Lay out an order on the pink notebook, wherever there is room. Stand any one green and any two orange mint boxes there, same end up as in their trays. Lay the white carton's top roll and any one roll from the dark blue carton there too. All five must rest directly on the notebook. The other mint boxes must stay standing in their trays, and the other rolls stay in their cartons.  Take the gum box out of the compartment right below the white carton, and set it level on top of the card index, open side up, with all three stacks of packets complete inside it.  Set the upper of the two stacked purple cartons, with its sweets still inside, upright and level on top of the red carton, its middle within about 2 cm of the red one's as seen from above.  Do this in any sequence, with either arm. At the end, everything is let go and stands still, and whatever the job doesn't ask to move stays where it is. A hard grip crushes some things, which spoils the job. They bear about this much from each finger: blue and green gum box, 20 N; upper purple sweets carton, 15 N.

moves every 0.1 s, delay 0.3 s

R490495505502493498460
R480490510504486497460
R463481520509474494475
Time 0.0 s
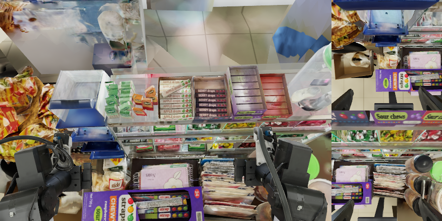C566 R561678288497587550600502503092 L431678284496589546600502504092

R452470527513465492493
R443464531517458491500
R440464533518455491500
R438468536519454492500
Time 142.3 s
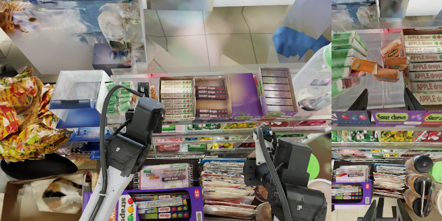C566 R561678288496586550600502503027 L483674331500565576600501499049

L500502508
L500502508
L500502504
L499502501
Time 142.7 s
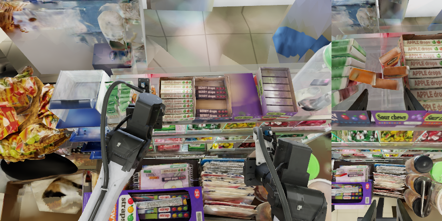C566 R561678288496586550600502503027 L483673334501564577600500499049

L499503499
L499503498
L499503498
L499503498
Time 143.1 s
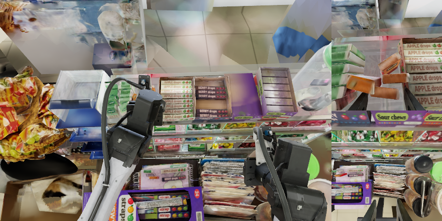C566 R561678288496586550600502503027 L483673336501564577600500499049

L499503499
L500502499
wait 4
L500501500500500501495
L500501500500500501495
L500501500500500500494
L500501500500500500494
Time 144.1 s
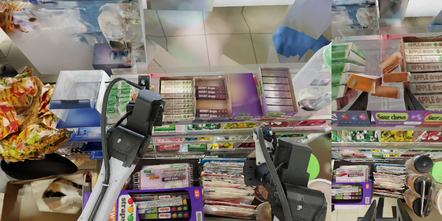C566 R561678288496586550600502503027 L483673336501565576600500499048

L500501500500500500494
L500501500500500500494
L500501500500500500494
L500501500500500500494
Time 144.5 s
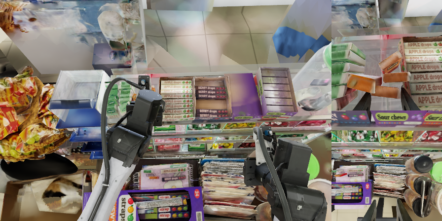C566 R561678288496586550600502503027 L483673336501565576600500499038

L500501500500500500495
L500501500500500500507
L500495498
L500489495
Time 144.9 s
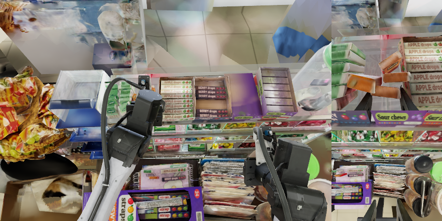C566 R561678288496586550600502503027 L483673336501565576600500499037

L500478493
L501466493
L502460496504499499500
L502461496504499499500
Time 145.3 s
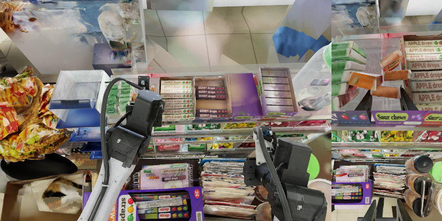C566 R561678288496586550600502503027 L483673334500566575600501499037

L502473498504499499500
L503484501504499499500
L502492500
L502493500
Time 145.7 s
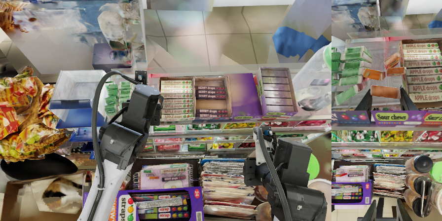C566 R561678288496586550600502503027 L482662332500566575600501499037

L502493500
L502493500
L502494500
L501496500
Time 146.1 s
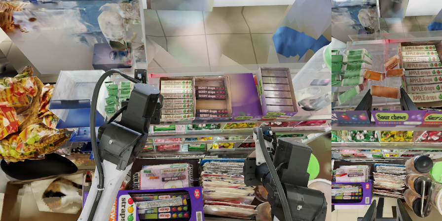C566 R561678288496586550600502503027 L482662332500566575600501499037

hold
hold
hold
hold
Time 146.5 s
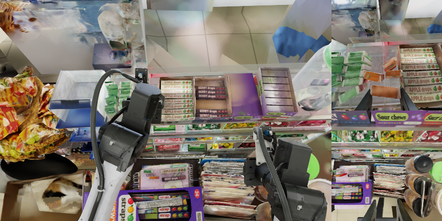C566 R561678288496586550600502503027 L483660333500564577600501499037

hold
L500498489
L500497477
L500496463
L498485453
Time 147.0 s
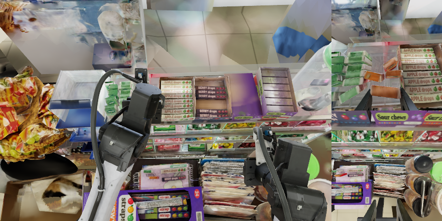C566 R561678288496586550600502503027 L483661332499565576600501500037

L496479450504499498500
L494487451504498498500
L494501453503498498500
L495509455502497499500
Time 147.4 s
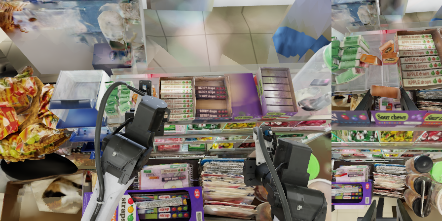C566 R561678288496586550600502503027 L484661320500567575600502498037

L494506469501497499500
L492513477502497499500
L490525481502497499500
L491535476
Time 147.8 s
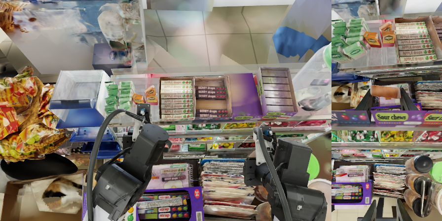C566 R561678288496586550600502503027 L485663307500566575600502498037

L492523480
L492523482501497499500
L492528484502497499500
L491537481501497500500
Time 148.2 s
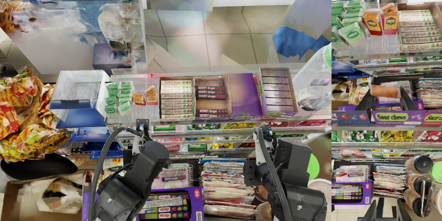C566 R561678288496586550600502503027 L483673301499566575600502499037

L491527485
L491527485
L491530485502497499500
L490538481
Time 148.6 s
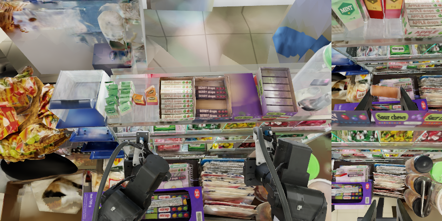C566 R561678288496586550600502503027 L482683297498566575600502501037

L491528485
L492528485
L492531485502497499500
L491539482501497499500
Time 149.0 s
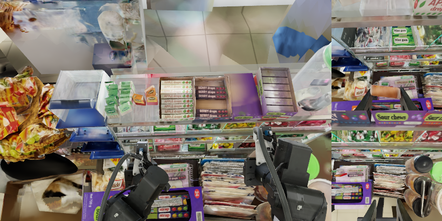C566 R561678288496586550600502503027 L481694293497566575600502502037

L491530486
L491529486
L492531486502497499500
L491540483
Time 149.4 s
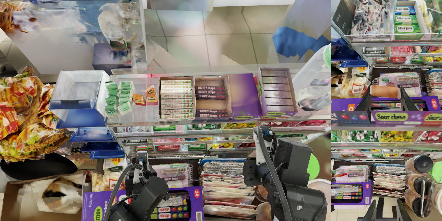C566 R561678288496586550600502503027 L480705289496566575600502504037

L491530487
L491530488
L492532490502497500500
L492539489
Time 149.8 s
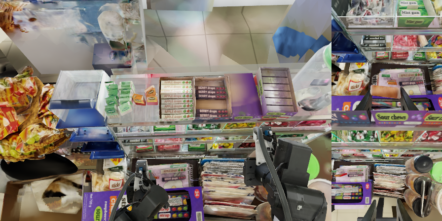C566 R561678288496586550600502503027 L479716285495566575600502505037

L491543491
L492547493
L491543493498499502500
L491543493497499503500
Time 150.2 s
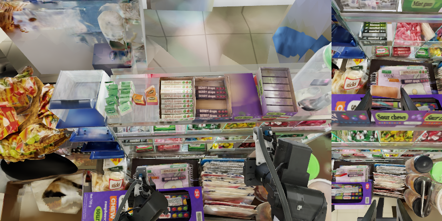C566 R561678288496586550600502503027 L479725284496563577600499506037

L492542495
L491533494498499503500
L490532493497499503500
L492528496
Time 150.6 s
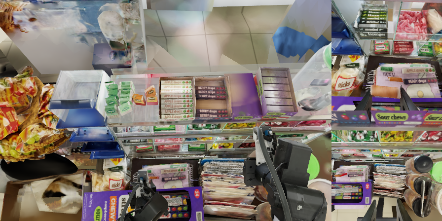C566 R561678288496586550600502503027 L479738284496563578600498507037

L491530495498499502500
L489528494497499503500
L490523494498500502500
L490520495
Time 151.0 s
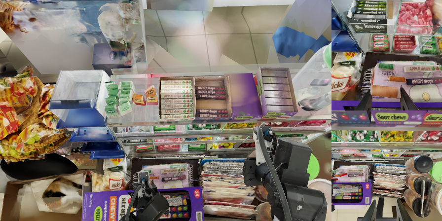C566 R561678288496586550600502503027 L479746284495563577600499507037

L490517493498500503500
L490516494497500503500
L491514495498500502500
L491514495
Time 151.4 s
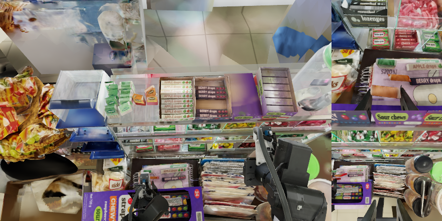C566 R561678288496586550600502503027 L479751284495563577600499507037

L490515494498500502500
L489513494497500503500
L489510494497500503500
L490506494
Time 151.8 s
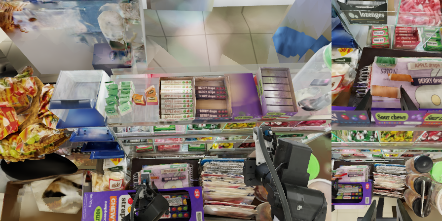C566 R561678288496586550600502503027 L479754284496563578600498507037

L491506494
L491506494
L491506494
L493504496
L497502498
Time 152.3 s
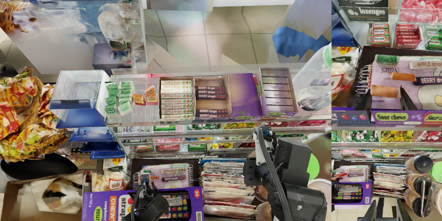C566 R561678288496586550600502503027 L478755284494564577600500507037

L499501498
L499501498
hold
L500501499500500500521
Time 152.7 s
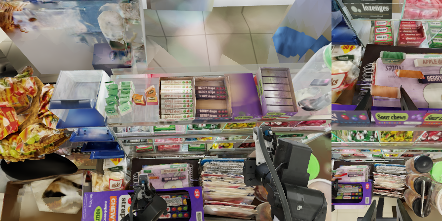C566 R561678288496586550600502503027 L477756283494564576600501507037

L500500499500500500521
L501499500500500499511
L501498501
L501498501
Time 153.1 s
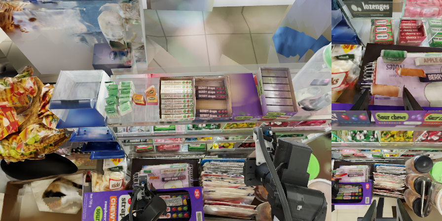C566 R561678288496586550600502503027 L476756283493565576600502507057

L501498501
L502493502503500498500
L503487503504500497500
L503482504506500495500
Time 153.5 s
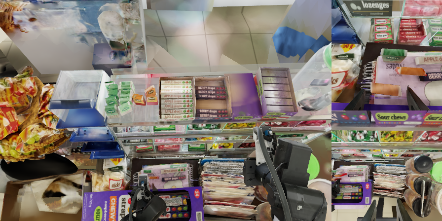C566 R561678288496586550600502503027 L476757283494565576600501507057

L504480504506500494500
L502476502504500496500
L501471500
L503456501
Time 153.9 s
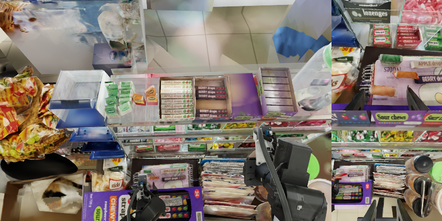C566 R561678288496586550600502503027 L477753284497562578600497507057

L508440505504500497500
L516434515505507503495
L518437522505513510495
L518453524502520519494
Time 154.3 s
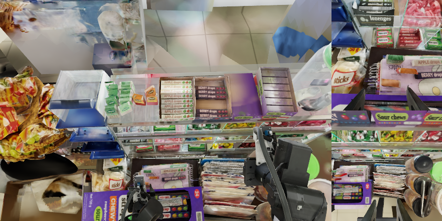C566 R561678288496586550600502503027 L474743281495564576600500507057

L518464524500524524494
L518470524499526527494
L518474524498527529494
L518476524498528530494
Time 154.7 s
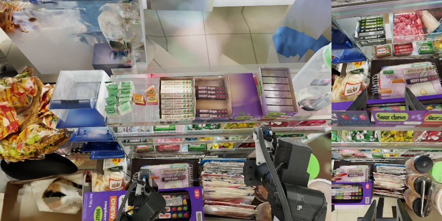C566 R561678288496586550600502503027 L479728286498562578599510495050

L518475525498528530494
L518476525498528530494
L518476525498528529495
L518476525498528529500
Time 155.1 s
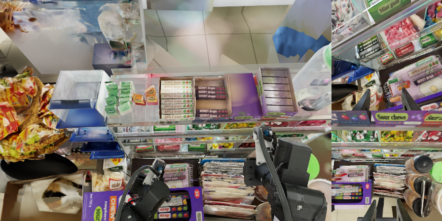C566 R561678288496586550600502503027 L483720293500564577588537470041

L518476525497528529500
L519476526498528530500
L519476527498528529500
L520481531498528529500
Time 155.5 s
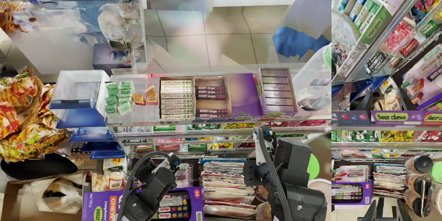C566 R561678288496586550600502503027 L488713300500567575562558448035

L521485536498527529500
L522499539498522523500
L521510541499517517500
L517517536499511510500
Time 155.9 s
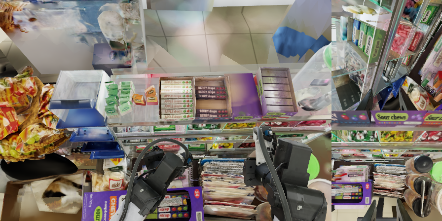C566 R561678288496586550600502503027 L494705309500569572522571433035

L516516531500507505500
L513508520501504501500
L510501513
L508497509
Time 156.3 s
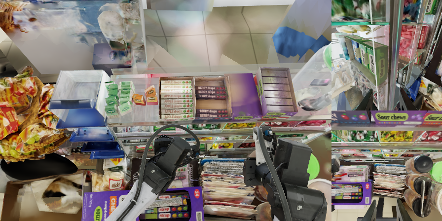C566 R561678288496586550600502503027 L499710319498570571503571430035

L507497509
L507497509
L507497509
L506498506
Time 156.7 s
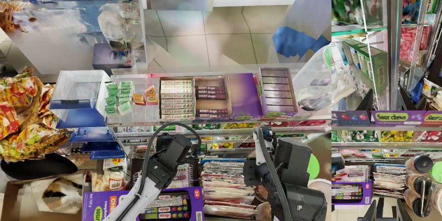C566 R561678288496586550600502503027 L500712321498570571500571430035

L503500503
L502500501
hold
hold
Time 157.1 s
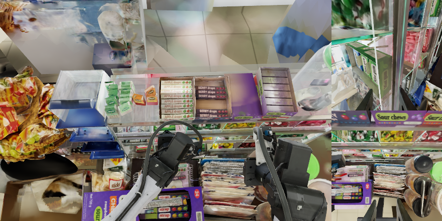C566 R561678288496586550600502503027 L501711322500569572501572431035

hold
L507500502
L513501504
L512502503
L512503501
L513502499
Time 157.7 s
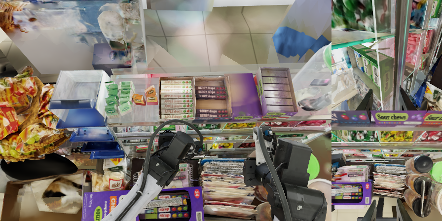C566 R561678288496586550600502503027 L503711324500569572501572431035

L514501499
L512502498
L508502497
L505504497
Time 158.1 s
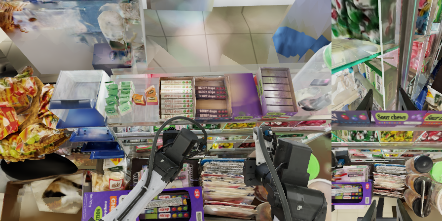C566 R561678288496586550600502503027 L507711326501569572501572431035

L503507498
L502509499
L502506499
L501504497
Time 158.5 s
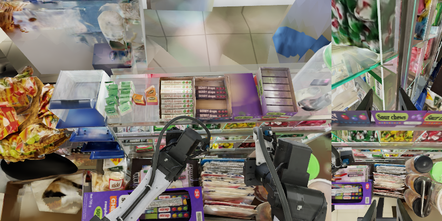C566 R561678288496586550600502503027 L508712326502570572501572430035

L501503497
L501502497
L501502496
L501502497
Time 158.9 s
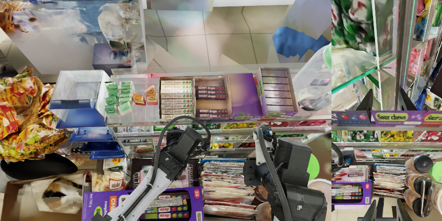C566 R561678288496586550600502503027 L509713327502570572501572430035

L500502497
L499503498
L498503498
L499503498
L499503498
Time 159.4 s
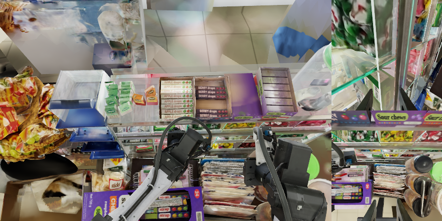C566 R561678288496586550600502503027 L509713326501569572502572431035

L499503498
L499503499
L499503498
L499503499
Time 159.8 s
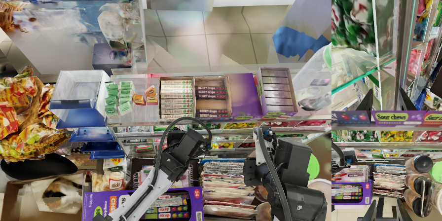C566 R561678288496586550600502503027 L509713326500569572502572431035

L499503499
hold
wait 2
L500502500
L500505500
